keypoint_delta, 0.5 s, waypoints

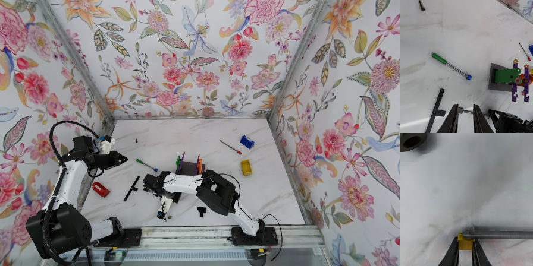R -138 888 303, 5 99 15, -94 0 35, 16. L -369 711 418, 44 75 50, 86 -50 0, 19. Camera 901, 0 77 64, 100 0 0

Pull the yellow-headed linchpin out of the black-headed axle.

R505499513485500505515500494 L501499499502499502494503502
